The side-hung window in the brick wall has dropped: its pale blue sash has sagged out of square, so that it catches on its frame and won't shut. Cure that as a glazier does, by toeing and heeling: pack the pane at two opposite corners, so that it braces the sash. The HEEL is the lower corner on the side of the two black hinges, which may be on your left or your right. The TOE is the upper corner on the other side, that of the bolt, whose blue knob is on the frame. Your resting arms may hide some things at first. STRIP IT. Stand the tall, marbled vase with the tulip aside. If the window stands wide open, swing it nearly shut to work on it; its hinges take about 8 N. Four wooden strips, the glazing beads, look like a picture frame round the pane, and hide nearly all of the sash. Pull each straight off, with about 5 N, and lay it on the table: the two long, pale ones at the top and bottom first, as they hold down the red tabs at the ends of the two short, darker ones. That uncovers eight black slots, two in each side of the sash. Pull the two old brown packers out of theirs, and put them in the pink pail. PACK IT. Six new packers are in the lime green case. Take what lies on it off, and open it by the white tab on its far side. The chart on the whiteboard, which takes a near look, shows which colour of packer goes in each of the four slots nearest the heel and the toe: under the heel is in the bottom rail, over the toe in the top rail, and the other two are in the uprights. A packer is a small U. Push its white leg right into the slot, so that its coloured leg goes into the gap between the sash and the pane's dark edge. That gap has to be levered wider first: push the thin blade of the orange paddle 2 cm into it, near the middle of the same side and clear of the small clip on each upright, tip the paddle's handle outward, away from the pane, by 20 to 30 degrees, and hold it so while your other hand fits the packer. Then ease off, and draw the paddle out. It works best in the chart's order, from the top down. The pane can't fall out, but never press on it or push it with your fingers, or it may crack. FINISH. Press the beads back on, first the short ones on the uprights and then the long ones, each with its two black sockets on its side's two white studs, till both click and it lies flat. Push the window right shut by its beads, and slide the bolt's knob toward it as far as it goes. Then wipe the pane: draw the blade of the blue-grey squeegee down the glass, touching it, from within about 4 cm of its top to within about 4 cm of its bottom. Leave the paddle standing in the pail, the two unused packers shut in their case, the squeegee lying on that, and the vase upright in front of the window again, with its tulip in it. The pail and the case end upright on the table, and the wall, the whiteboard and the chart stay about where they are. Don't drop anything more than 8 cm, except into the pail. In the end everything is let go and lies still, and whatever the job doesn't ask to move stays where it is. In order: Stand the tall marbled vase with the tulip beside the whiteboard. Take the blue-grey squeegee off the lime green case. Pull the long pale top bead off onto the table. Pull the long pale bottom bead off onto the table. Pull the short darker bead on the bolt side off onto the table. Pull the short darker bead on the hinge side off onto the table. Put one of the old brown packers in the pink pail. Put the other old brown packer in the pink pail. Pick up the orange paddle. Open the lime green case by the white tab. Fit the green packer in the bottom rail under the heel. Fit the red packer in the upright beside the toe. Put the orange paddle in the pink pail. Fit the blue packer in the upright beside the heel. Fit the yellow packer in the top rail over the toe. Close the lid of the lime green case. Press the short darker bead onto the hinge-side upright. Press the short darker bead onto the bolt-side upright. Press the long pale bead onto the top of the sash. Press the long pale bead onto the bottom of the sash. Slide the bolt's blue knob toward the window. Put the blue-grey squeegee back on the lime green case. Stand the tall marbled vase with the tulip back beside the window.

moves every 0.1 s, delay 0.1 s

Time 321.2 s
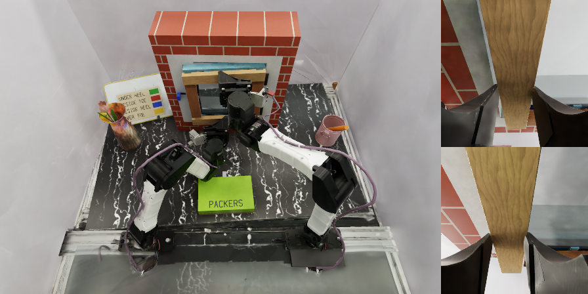C559 R503647407496499600501600501039 L503707407497498600499400498039

R500502508
R500502508
R500502508
R500502508
R500501507
R499499502
hold
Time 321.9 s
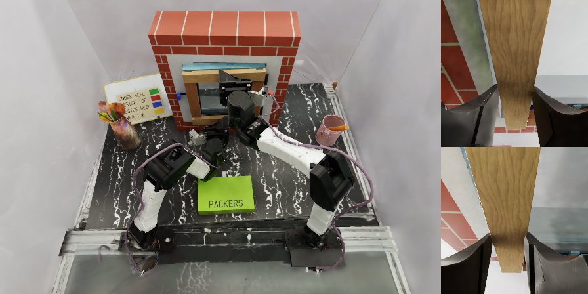C559 R504648409497498600500600502039 L503707407497498600499400498039

hold
hold
hold
hold
R499500498
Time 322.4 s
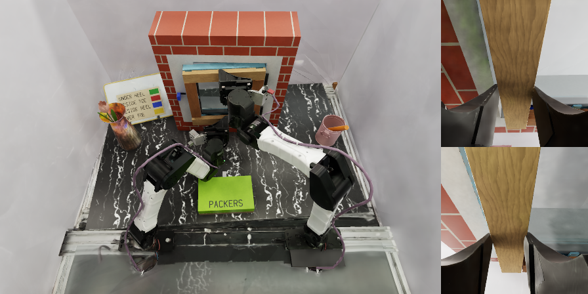C559 R504648409496499600501600501039 L503707407497498600499400498039

R499500498
R499499501 L500500503
R499499505500501501490 L500499506
R500499509500503501490 L500499509499501500490
R500499512500505501490 L500499512499502501490
R500499510501505501490 L500498512
R500499512501506501490 L500498513500502500490
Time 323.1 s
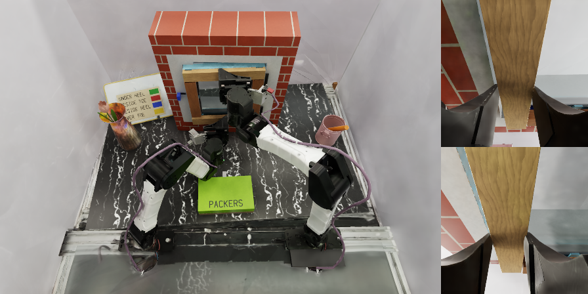C559 R503648411498501600501600499039 L503707408498499600499400499039

R501498513502506501490 L500498514500503500490
R501498514502506501490 L500498514
R501499511502504501490 L500498515500503500490
R501499509502502501490 L501498516500504500490
R501499507 L501498515500504500490
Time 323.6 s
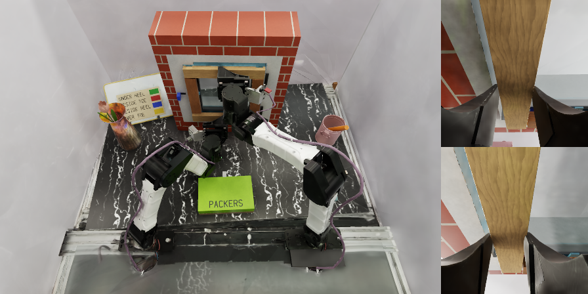C559 R504648413504501600501600499039 L502707411503499600499400499039

R501499507 L501498512
R501499507 L502498509
R501499507 L501498509
R501499507 L501498509
R501499507 L501498509
R501499507 L501498508
R501499507 L501498508
R501499506 L501498508
R501499507 L501498508
R501499507 L501498508
R501499507 L501498508
R501499507 L501498508
R501499507 L501498509
R501499503 L501498505
R500499500 L500498501
R501499501502501501540 L500498501500500500540
R500499501502500501540 L500499501500500500540
